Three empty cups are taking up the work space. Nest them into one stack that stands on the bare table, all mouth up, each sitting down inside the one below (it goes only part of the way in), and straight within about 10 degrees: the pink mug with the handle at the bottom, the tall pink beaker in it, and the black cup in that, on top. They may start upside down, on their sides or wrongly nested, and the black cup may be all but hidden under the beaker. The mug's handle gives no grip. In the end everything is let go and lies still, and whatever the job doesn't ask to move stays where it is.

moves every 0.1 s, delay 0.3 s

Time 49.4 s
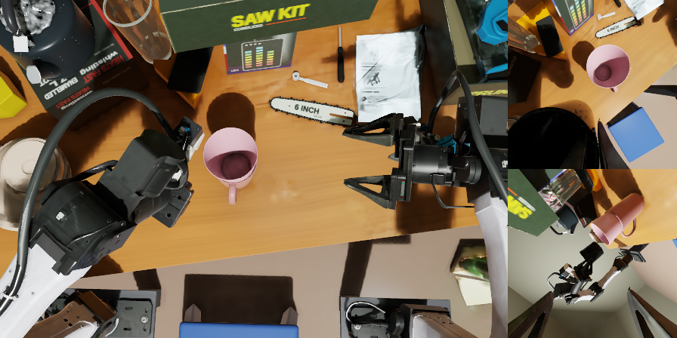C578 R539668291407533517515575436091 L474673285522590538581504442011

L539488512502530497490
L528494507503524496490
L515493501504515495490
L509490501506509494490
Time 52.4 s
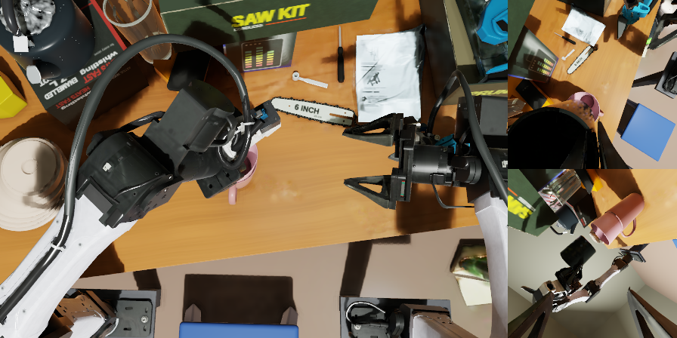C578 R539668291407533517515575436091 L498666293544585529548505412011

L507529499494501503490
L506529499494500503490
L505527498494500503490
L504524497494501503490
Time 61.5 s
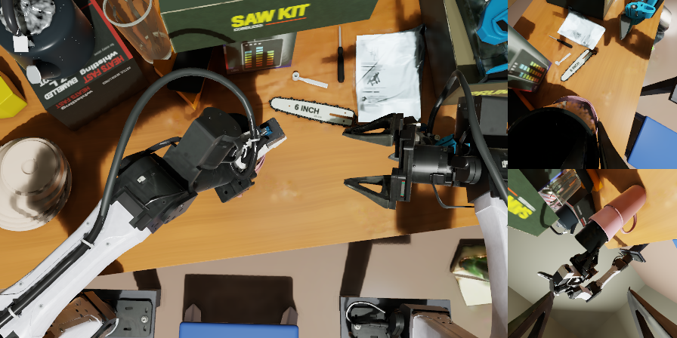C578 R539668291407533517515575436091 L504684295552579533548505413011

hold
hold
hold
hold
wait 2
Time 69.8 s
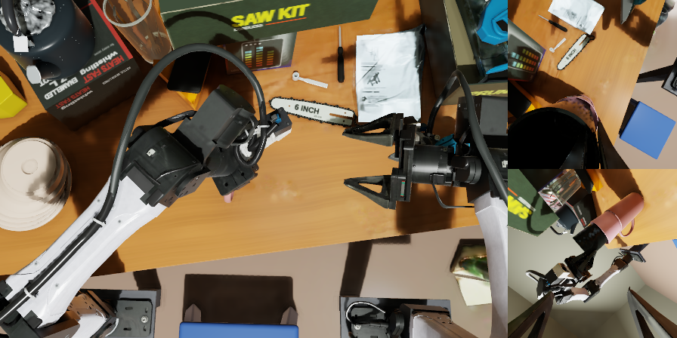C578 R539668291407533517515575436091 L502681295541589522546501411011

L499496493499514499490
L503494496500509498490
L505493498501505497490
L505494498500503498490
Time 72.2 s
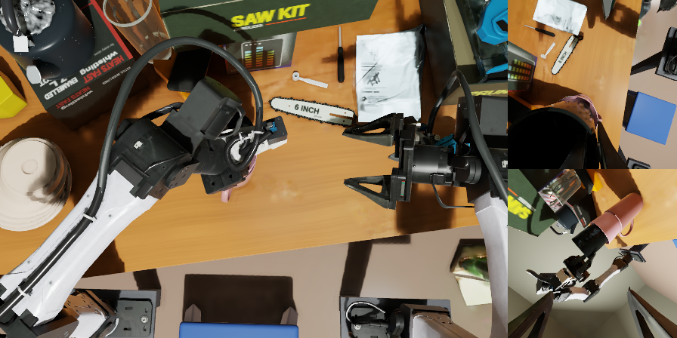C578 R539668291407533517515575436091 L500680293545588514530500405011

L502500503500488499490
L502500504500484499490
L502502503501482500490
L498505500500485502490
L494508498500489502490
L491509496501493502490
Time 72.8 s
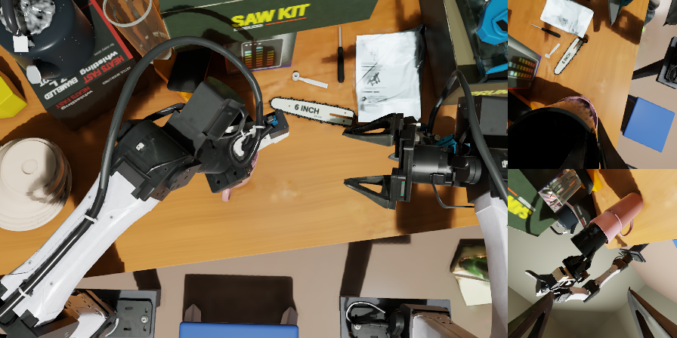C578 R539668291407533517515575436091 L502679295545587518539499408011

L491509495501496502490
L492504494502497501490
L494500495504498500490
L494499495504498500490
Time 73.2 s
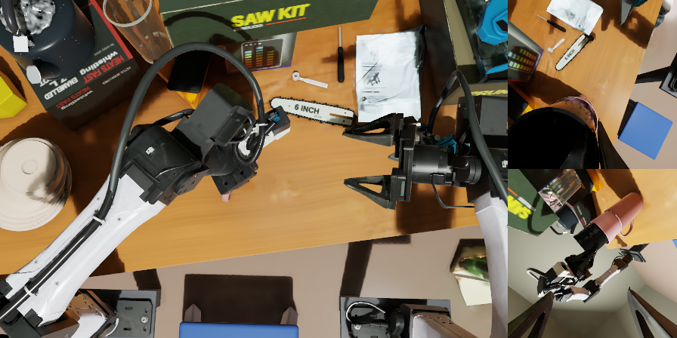C578 R539668291407533517515575436091 L502683295542588520547498412011

L494500495503499500490
L494501495504499500490
L494502495504499499490
L493502495505499499490
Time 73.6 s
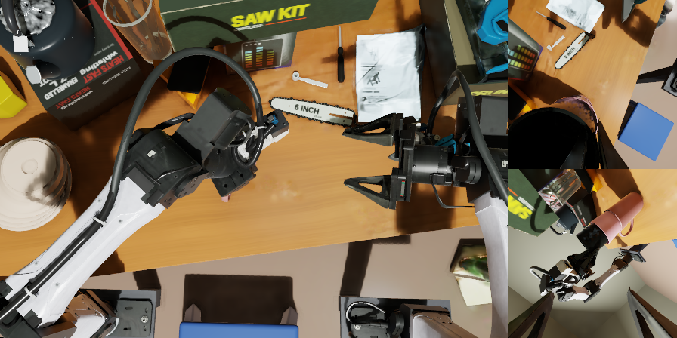C578 R539668291407533517515575436091 L502684295542588521548498412011

L494501495505499499490
L494503495504499499490
L494504495503499500490
L494506495503499500490
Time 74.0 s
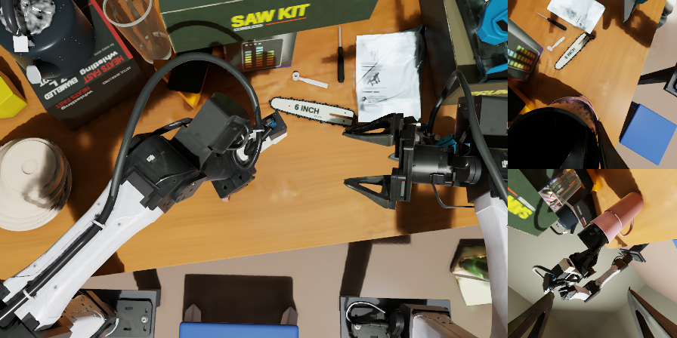C578 R539668291407533517515575436091 L501686295543587523548499412011

L495507495
L494506495
L495509496
L496511496
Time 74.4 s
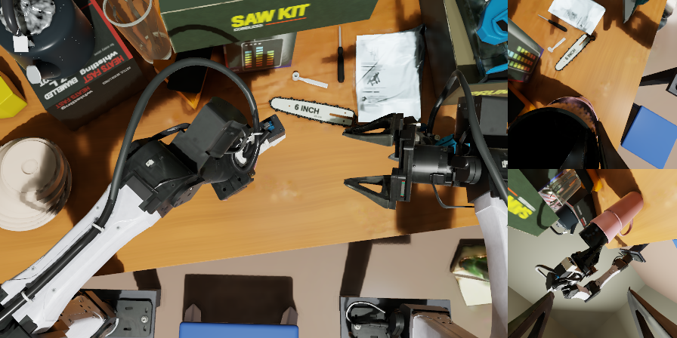C578 R539668291407533517515575436091 L501688295545586525548500412011

L496512496
L500500500500500500490
hold
hold
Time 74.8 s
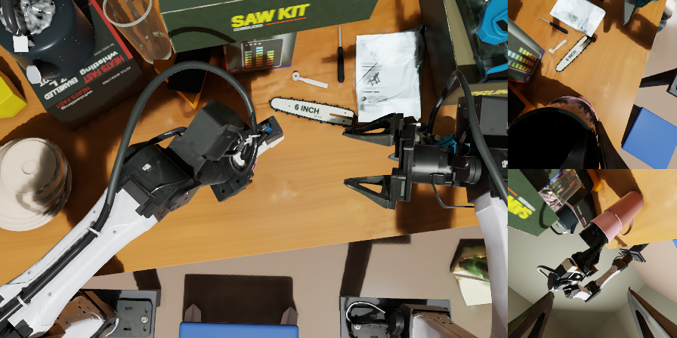C578 R539668291407533517515575436091 L501688295546585526548500412011

hold
hold
L500500500501500500540
L500500500501500500540
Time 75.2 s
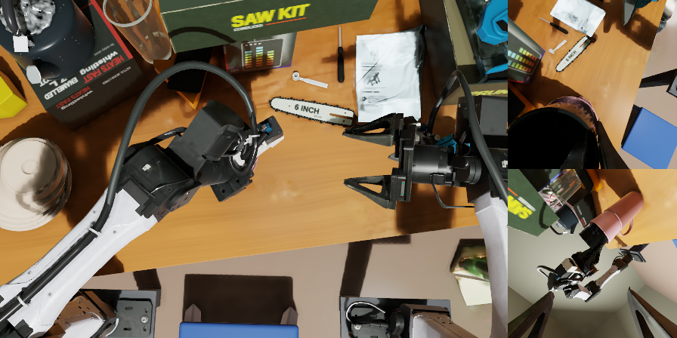C578 R539668291407533517515575436091 L501688295546585526548500412011

L500501500500500500540
L499503499500500500540
L499503499500500500535
L499503498499500501515
L498504498
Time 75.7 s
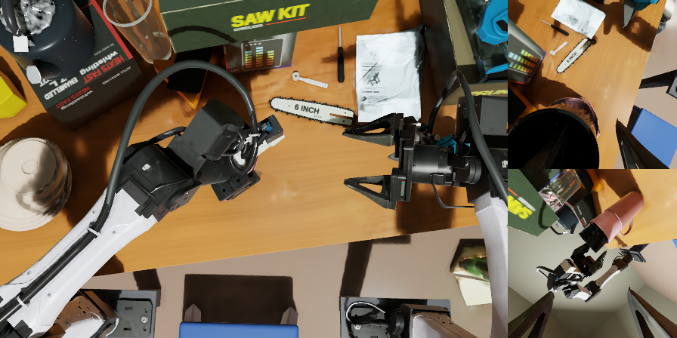C578 R539668291407533517515575436091 L502687295547584526548501412057

L498504498
L498504498
L498503498
L498503498
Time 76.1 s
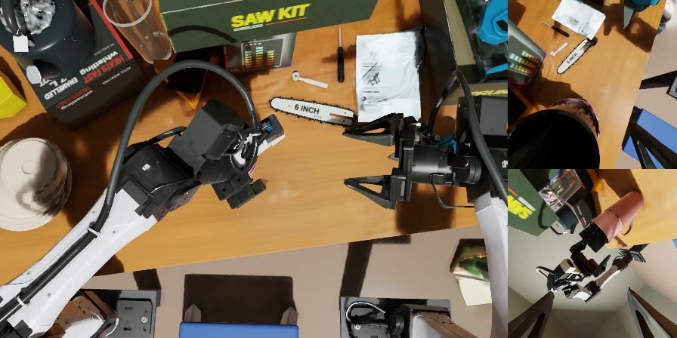C578 R539668291407533517515575436091 L502687295547584527548501412091

L499503499
L499486499
L499469499
L489453504502500498500
L478449507504500497500
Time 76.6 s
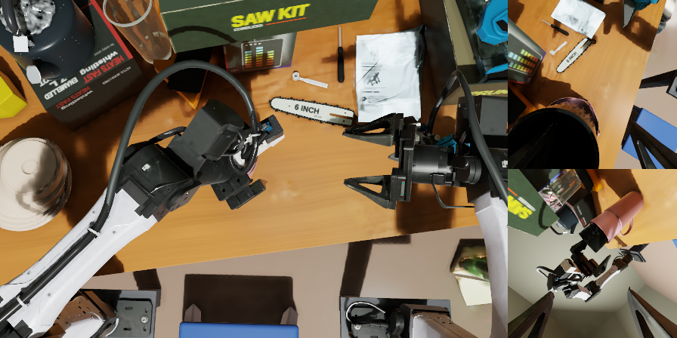C578 R539668291407533517515575436091 L501687294546585525548500412091

L453467506503500498500
L435475506504500497500
L433480502504502496500
L440487497503504497500
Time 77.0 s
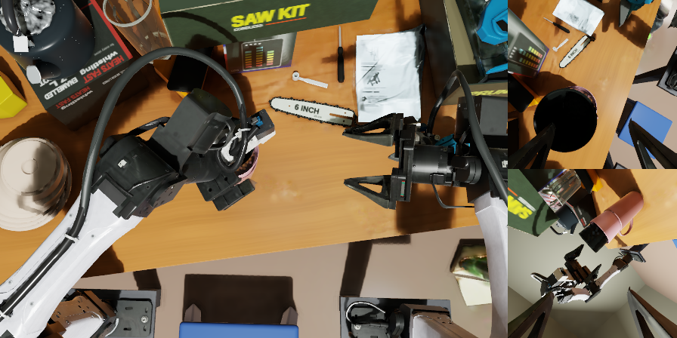C578 R539668291407533517515575436091 L495677293544587523549499413091

L460494497502506497500
L472497497502506498500
L487498497501506498500
L495497497501504498500
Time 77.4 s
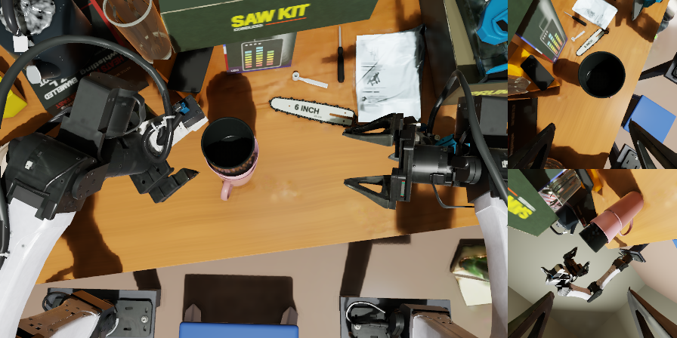C578 R539668291407533517515575436091 L472670295544585527552500415091

L500497498501503498500
L500497499
L499497499
L499498499
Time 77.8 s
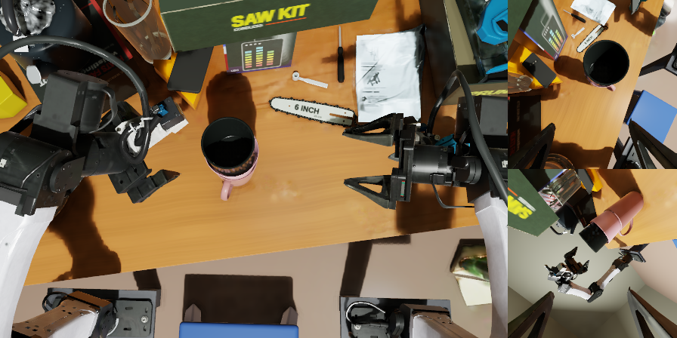C578 R539668291407533517515575436091 L467670295546585526549500413091

L499498499
L499498499
hold
hold
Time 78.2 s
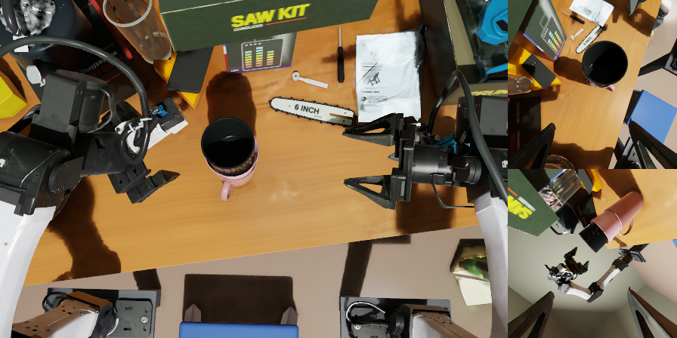C578 R539668291407533517515575436091 L467670295547585525548500412091

hold
hold
hold
hold
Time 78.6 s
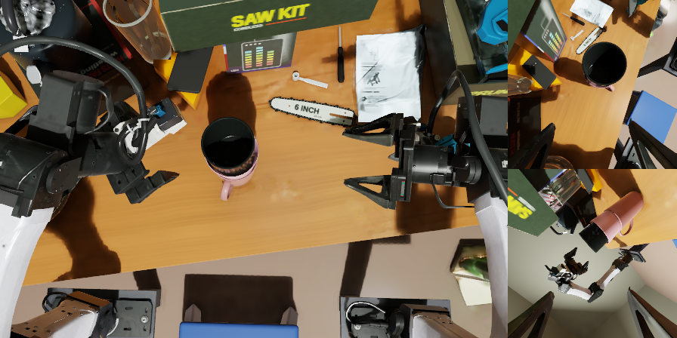C578 R539668291407533517515575436091 L467670295547584526548500412091

hold
hold
hold
hold
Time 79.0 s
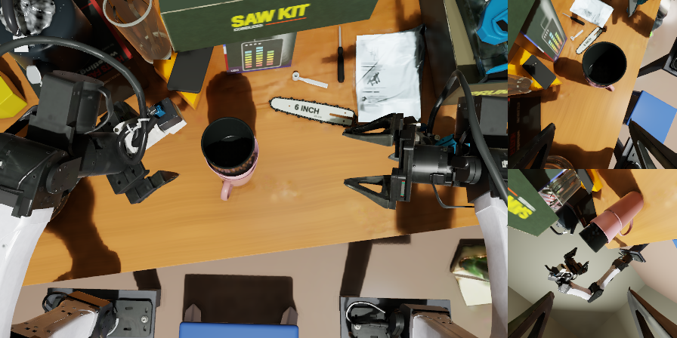C578 R539668291407533517515575436091 L467670295547584526548500412091

hold
hold
hold
hold
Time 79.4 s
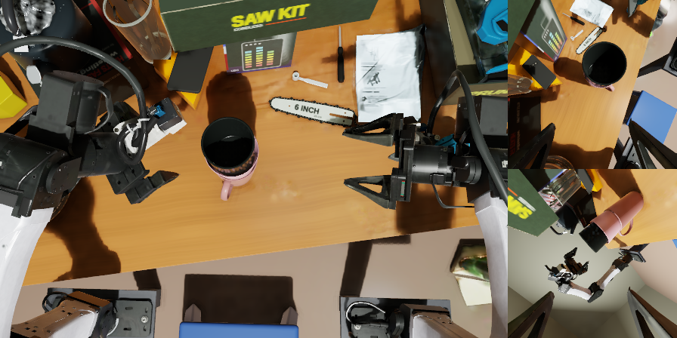C578 R539668291407533517515575436091 L467670295547584526548500412091

done
